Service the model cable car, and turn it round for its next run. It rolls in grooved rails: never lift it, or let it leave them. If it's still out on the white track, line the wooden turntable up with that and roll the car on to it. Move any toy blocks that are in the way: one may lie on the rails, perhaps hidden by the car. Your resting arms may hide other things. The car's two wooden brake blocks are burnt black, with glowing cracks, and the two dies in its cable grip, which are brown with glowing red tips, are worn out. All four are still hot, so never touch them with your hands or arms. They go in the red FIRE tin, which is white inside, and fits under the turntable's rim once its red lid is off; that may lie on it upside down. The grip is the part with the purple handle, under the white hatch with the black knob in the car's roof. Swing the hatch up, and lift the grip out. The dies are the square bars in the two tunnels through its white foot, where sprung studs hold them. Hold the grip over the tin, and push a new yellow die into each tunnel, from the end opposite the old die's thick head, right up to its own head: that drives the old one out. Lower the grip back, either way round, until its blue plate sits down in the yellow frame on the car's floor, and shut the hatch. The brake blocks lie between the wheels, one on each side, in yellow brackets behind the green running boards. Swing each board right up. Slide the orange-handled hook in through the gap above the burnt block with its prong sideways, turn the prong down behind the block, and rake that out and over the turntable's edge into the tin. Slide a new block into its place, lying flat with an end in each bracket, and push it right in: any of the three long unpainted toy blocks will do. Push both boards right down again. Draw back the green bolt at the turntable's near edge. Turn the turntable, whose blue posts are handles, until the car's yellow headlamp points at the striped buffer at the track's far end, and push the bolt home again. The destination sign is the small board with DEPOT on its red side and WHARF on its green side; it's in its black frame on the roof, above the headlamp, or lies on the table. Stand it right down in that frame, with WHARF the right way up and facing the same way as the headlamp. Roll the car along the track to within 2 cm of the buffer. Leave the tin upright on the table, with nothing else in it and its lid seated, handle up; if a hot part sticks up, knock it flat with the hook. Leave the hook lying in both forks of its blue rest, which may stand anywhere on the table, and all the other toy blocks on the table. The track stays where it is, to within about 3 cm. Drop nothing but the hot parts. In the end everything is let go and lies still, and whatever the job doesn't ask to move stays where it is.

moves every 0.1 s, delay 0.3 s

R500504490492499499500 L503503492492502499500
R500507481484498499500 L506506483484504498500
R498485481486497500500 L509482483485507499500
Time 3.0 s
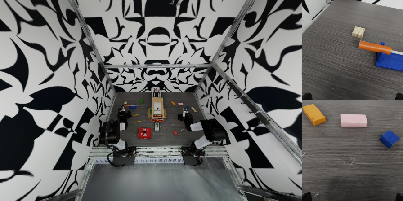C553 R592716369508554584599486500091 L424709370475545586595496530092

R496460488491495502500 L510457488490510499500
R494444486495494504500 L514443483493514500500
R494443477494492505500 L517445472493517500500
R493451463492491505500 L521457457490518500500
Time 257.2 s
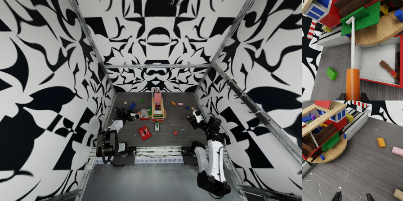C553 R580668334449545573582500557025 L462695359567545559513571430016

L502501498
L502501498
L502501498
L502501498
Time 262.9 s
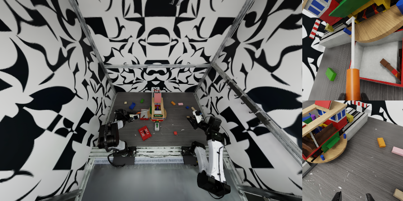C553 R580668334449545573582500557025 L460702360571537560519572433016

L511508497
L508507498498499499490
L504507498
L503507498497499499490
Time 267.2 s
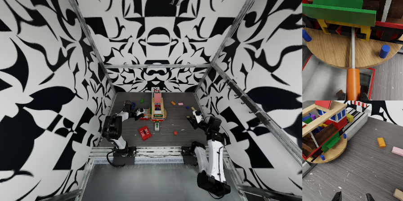C553 R580668334449545573582500557025 L477707358580555524526504404016

L498498497475499492490
L498497492483499495490
L498497487488500497490
L498497489490500497490
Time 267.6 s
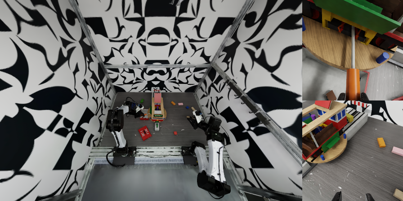C553 R580668334449545573582500557025 L477708361585552507526470408016

L498497491491500497490
L498497492493500497490
L498497493494500498490
L499497494496500498490
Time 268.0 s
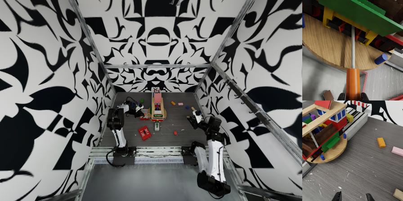C553 R580668334449545573582500557025 L477707360586552503525464410016

L500498496497500498490
L501498498
L501498500
L501498501
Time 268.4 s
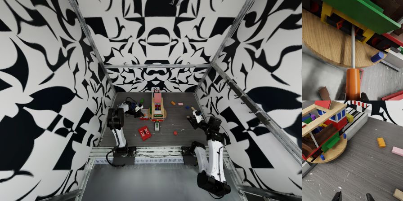C553 R580668334449545573582500557025 L476707359586551501526459412016

L501498501
L501498501
L501498501
hold
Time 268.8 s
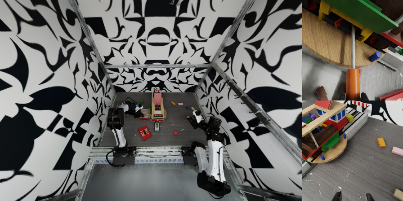C553 R580668334449545573582500557025 L476707358586550500525458413016

hold
hold
L496500498500501500490
L491500496
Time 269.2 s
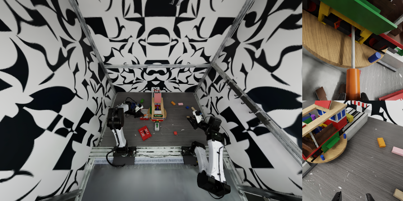C553 R580668334449545573582500557025 L476707358587550500525457413016

L487500499
L485501501500500501490
L491501501
L496502498
L499503497
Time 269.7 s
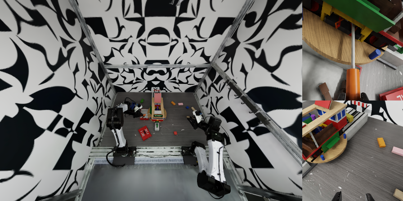C553 R580668334449545573582500557025 L473706359587549501525459412016

L499503497
L499503498
L499503498
L499503498
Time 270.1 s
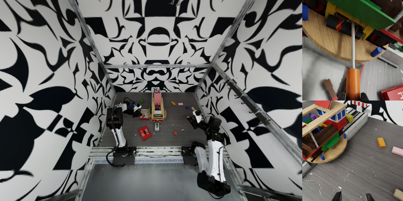C553 R580668334449545573582500557025 L472706359587549502525459412016

L499502499
L499502499
L499502500
hold
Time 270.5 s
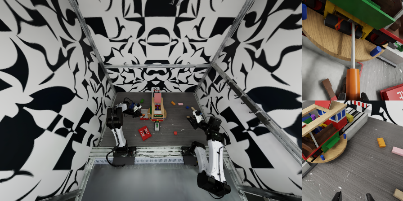C553 R580668334449545573582500557025 L472706359587549501524459412016

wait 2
L492501497500501501490
L485500494500502500490
L479500494
L477501494
L479501494
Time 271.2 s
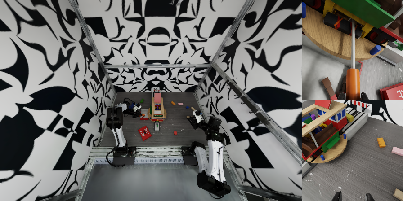C553 R580668334449545573582500557025 L471707359587550500524459412016

L480500494
L480499494
L479499494
L479499494497502500490
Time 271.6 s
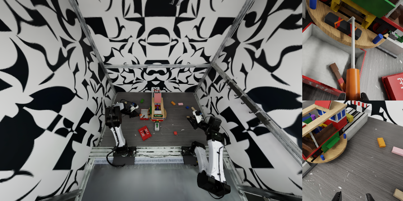C553 R580668334449545573582500557025 L463707359587549501524459412016

L479499493497502500490
L480500495497501500490
L480500496497500500490
L487500496
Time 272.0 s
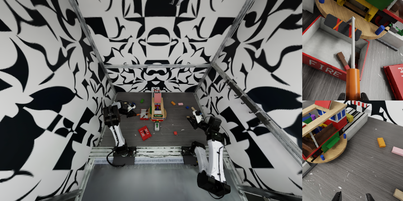C553 R580668334449545573582500557025 L456707360587550501524460412016

L495499495
L501499493497501499490
L503499494497501499490
L502499494497500499490
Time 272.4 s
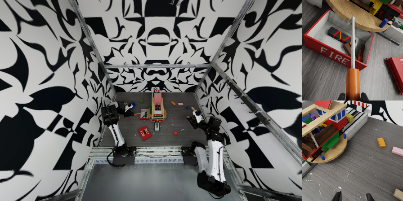C553 R580668334449545573582500557025 L449707361586550503526461412016

L502499494497500499490
L502500495
L502500496
L502500496
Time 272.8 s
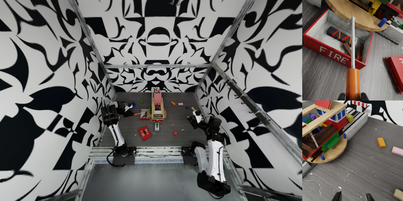C553 R580668334449545573582500557025 L449707361586550502525460412016

L501501497
L501501497
hold
hold
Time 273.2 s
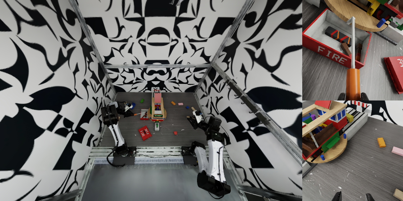C553 R580668334449545573582500557025 L449707360587550501525459412016

hold
hold
hold
R501502503499505500507 L494498509513501504490
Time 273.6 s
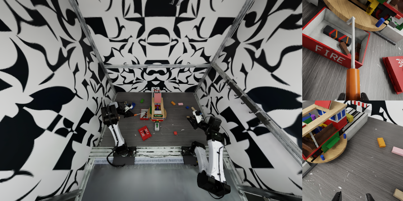C553 R580668334449545573582500557025 L450707359587549501525458413016

R502504507499511500507 L489497518526502507490
R492508505500511500500 L485493522535502509490
R485512502501509500500 L481488525539501510490
R484512502502509501500 L480485526539500510490
R487510505503510501500 L481485527539500510490
R488507507504511502500 L482484527539501509490
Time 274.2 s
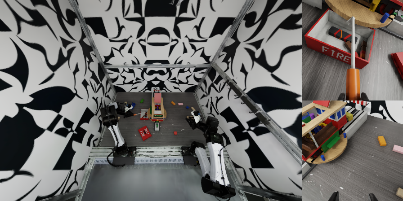C553 R576670333451547573583500556031 L448708361585553508525474407016

R487504508505512503500 L483482528539501509490
R485503508506512504500 L483479528540501508490
R484502508506512506500 L483476528540501508490
R479509503500511506500 L485477523536501506490
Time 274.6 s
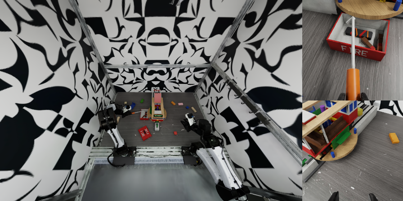C553 R567676331450548572582501557031 L443706365579556524525506403016

R473516499495509506500 L487479518531500504490
R470521499488511503500 L491481514523500502490
R472523501483514499500 L494482512517501501490
R474512509486520498500 L496481513514501500490
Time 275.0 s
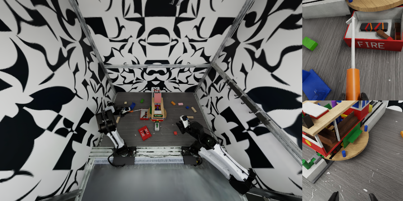C553 R557681328448549570581502559031 L439704368575553539523534409016

R472495514493524499500 L497482511512501500490
R460480517505524505500 L498483510511501499490
R451477516514523509500 L498483509510500499490
R448490506521518511500 L498485508508500499490
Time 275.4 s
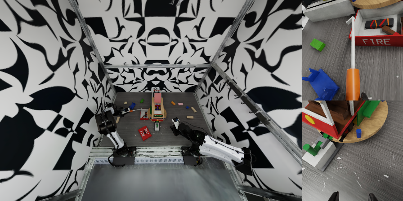C553 R546694325458568560585506553031 L438704369574551543522542412016

R448501498524513513500 L499490505505500500490
R460508495522509512500 L500496503
R473512497518508511500
R484508501514507509500
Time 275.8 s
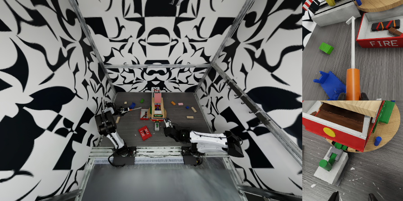C553 R530696324467565568590500544031 L437701371575547547522549416016

R486505502511506507500
R491498503508505506500
R497494504506505505500
R500491505505505504500
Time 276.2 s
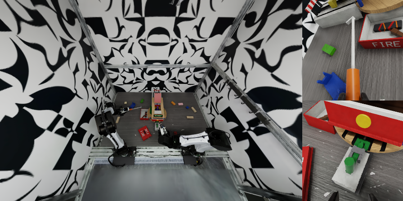C553 R520704320465554577590498543031 L437700371575546548522551417016

R501491504505504503500
R502492504505504502500
R502492504505503502500
R502494503504503502500
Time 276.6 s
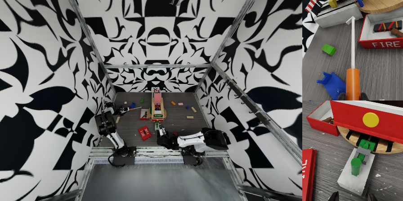C553 R518705320465552578591499541031 L437700371575546548522550416016

R501496502502502501500
R501499501
R501500500
hold
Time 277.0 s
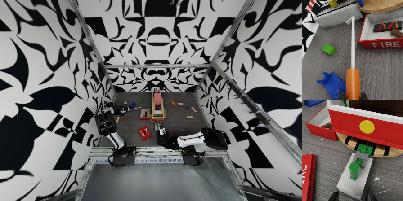C553 R518703321466548581592500539031 L437700371575546548522550416016

hold
hold
R494505512500498500500
R488509524500497501500
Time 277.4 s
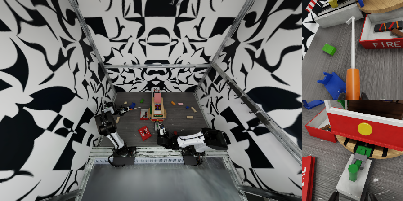C553 R518703321466547581592500538031 L437700371575546548522550416016

R488511526
R489511520499497501500
R489507510499496501500
R490507507499496501500
R492506506498496501500
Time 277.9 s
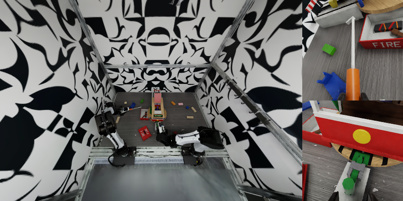C553 R518706328469547583593499536031 L437700371575546548522550416016

R493505507498497501500
R494503505498497501500
R494503503499497501500
R494502502499497501500
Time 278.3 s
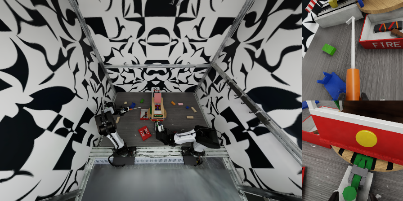C553 R516708330468547582593499537031 L437700371575546548522550416016

R495502501499497501500
R495502501498498501500
R496502501
R496502501
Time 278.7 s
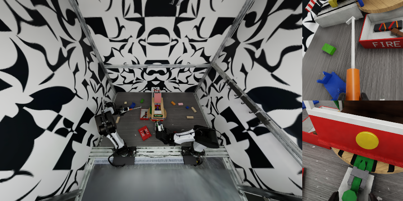C553 R516708331468547582593499537031 L437700371574547548522550416016

R497500500
R497499500
R498498500
R498498501
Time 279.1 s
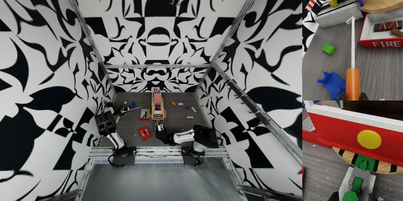C553 R515709331467548581592499538031 L437700371574547548522550416016

R499498501
R499498501
R499498501
hold
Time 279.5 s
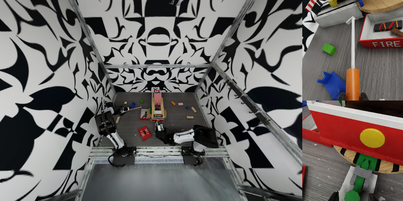C553 R515709331466549580592500539031 L437700371574547548522550416016

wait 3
R500500500501500500495
R500500500501500500495
R501500500500500500492
R501501500500500499492
R502501499500500499492
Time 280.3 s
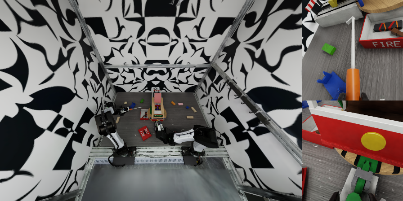C553 R515709331465548581592500539028 L437700371574547548522550416016

R502501499500500499492
R502501500500500499492
R501501499500500500493
R501501499500500500494
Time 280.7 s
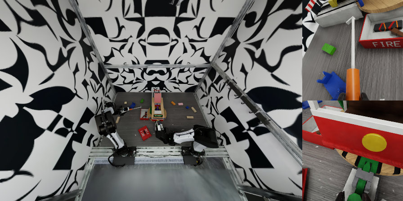C553 R514708331465548581592500539017 L437700371574547548522550416016

R501501499500500500495
R500501499500500500506
hold
hold
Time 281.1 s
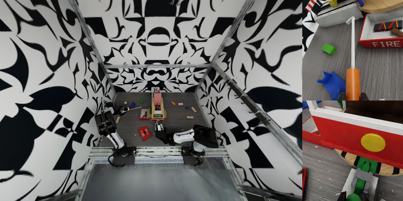C553 R515708331466548581592500539015 L437700371574547548522550416016

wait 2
R502501497
R503502494
R503502490
R502502486
R502502485
R501501486
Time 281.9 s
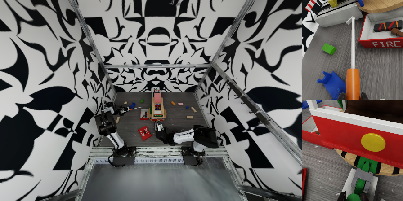C553 R515708331466548581592500539015 L437700371574547548522550416016

R501501488
R500501489498499499500
R500501492
R500501494
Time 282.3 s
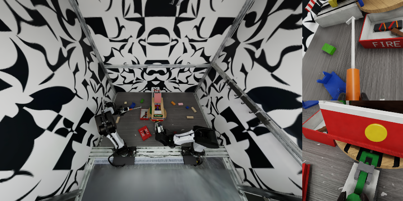C553 R515708328466546582592500538015 L437700371574547548522550416016

R500501495
R500501495
R500501495
R500501495
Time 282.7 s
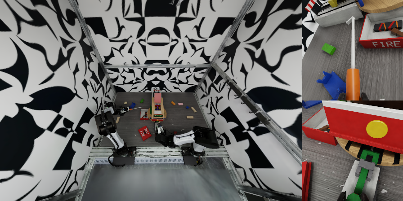C553 R515708327466546582592500538015 L437700371574547548522550416016

R500501497
R500501497
R500501497
R500501497
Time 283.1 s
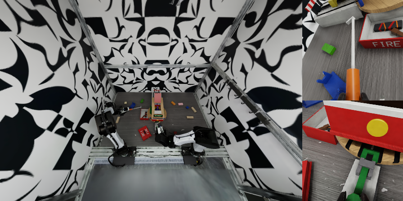C553 R515708326467547582592500538015 L437700371574547548522550416016

R500501497
R500501497
R500501497
R500501497
R500501497
R500501497
R500501497499498500540
R500501497499498500540
R500499499500499500523
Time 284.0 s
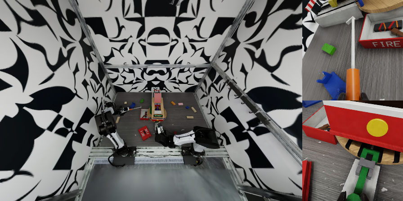C553 R515708326467547582593500538015 L437700371574547548522550416016

R501498501
R501498502
R501498502
R501498502
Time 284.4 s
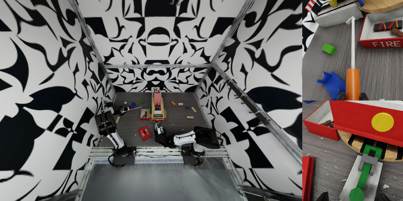C553 R514709325465549580592499540054 L437700371574547548522550416016

R501498502
R501498502
R501498502
R500498502
R500498502
R500498501
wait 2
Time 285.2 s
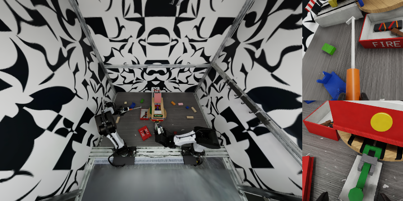C553 R514709325465549580592500540054 L437700371574547548522550416016

hold
R516499492500504496500
R532498484499508491500
R530489472499508491500
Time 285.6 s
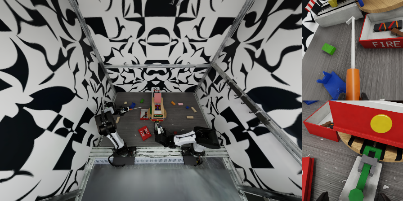C553 R514709325465548580592500540054 L437700371574547548522550416016

R522483464499506491500
R503479467500507491500
R490477472500508490500
R481481484501511487460
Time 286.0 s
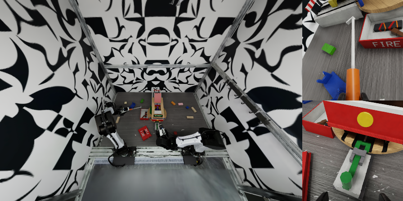C553 R519705319469549581593497537054 L437700371574547548522550416016

R479489490501511483460
R480494501502512481464
R481494507502512481485
R482495514503512481500
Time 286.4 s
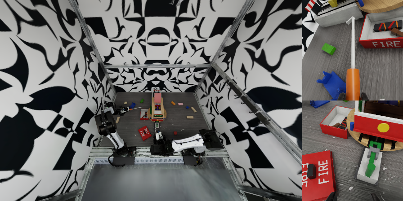C553 R509696310474551582594496533025 L437700371574547548522550416016

R483497519503513481500
R487501527504513480500
R490504530504513479500
R494510539504512478500
